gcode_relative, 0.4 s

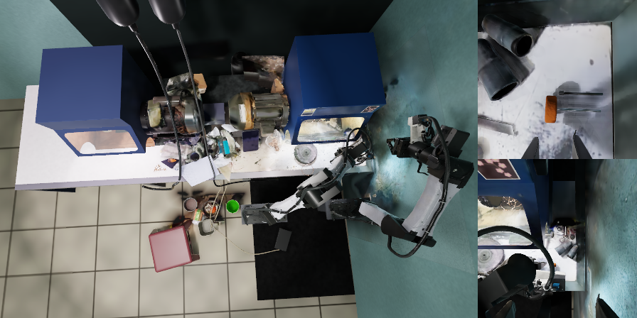R 261 -267 351, 55 0 -83, 0 -100 0, 59. L 262 -224 34, 15 -50 -86, -99 0 -17, 24. Camera 74 336 1190, 18 -1 -98, -6 -100 0

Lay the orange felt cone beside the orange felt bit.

T1 G91 G1 X0.0 Y0.0 Z0.0 A0.0 B0.0 C0.0 S60.3
T2 G91 G1 X-21.4 Y33.7 Z16.2 A6.8 B2.3 C8.8 S24.3
